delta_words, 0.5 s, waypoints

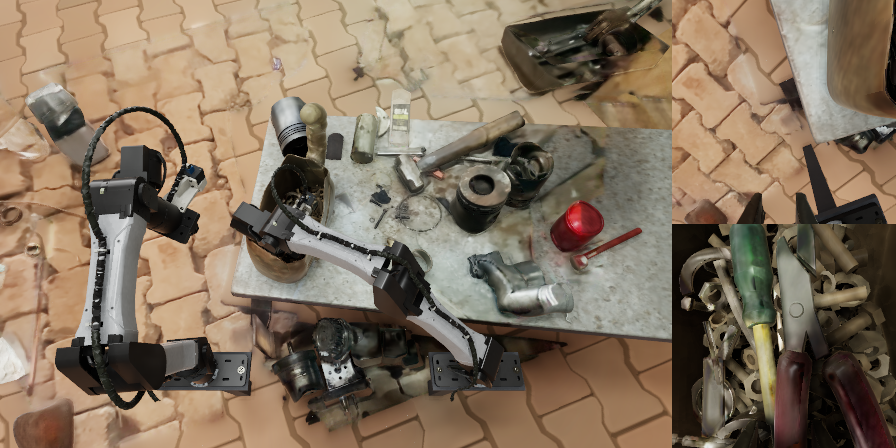R -117 894 436, 3 87 49, 86 23 -46, 30. L -309 742 377, 10 96 28, 91 2 -40, 20. Camera 951, 0 89 46, 100 0 0

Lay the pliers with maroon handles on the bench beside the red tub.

R right 2 down 2 away 1 tipnear 1 close 2 L open 1
